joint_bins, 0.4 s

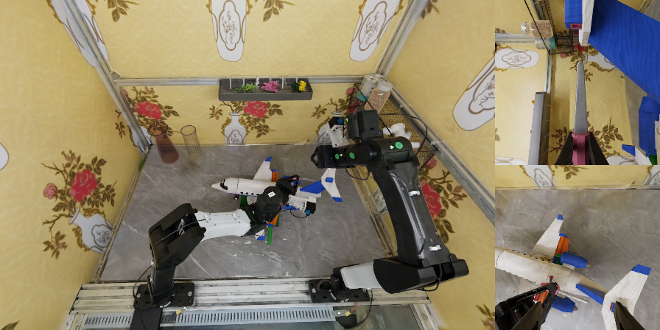R joints 8 81 105 -75 -8 6, 323 -238 357, 60 22 -77, 13 -98 -17, 65. L joints -62 112 69 40 -21 88, 320 -167 248, 76 -65 -3, -3 1 -100, 13. Camera -109 17 849, 64 -1 -77, -2 -100 0

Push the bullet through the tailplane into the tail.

123 125 117 128 146 137 178 126 133 134 127 125 128 0
